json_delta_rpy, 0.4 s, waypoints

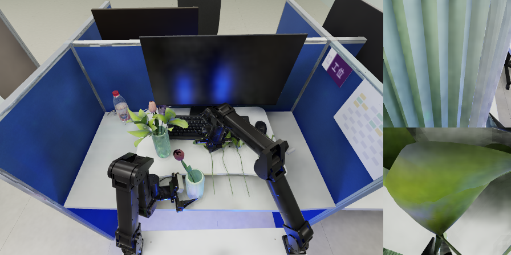R 375 -13 93, -10 20 -98, 17 -96 -21, 4. L 207 74 53, 17 -98 -15, -99 -17 1, 87. Camera -114 72 854, 64 0 -77, -2 -100 -2

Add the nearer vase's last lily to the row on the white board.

{"right": {"position": {"x": -3.7, "y": -0.5, "z": -12.7}, "rotation": {"roll": -0.1, "pitch": 2.1, "yaw": 0.5}, "grip": 0.28}, "left": {"position": {"x": 0.1, "y": 0.1, "z": -0.1}, "grip": 1.00}}
